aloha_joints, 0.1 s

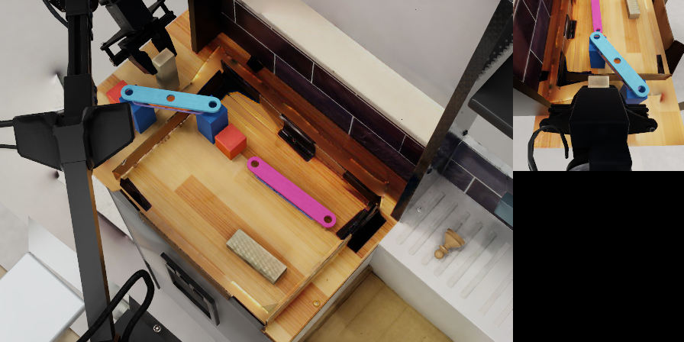R joints 47 61 -55 -28 116 136, 323 253 73, -6 -70 -72, -100 8 0, 24. Camera 28 -152 857, 30 25 -92, 64 -77 0
[0.829, 1.062, -0.954, -0.485, 2.031, 2.378, 0.43]

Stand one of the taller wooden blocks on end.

[0.829, 1.062, -0.954, -0.485, 2.031, 2.380, 0.24]
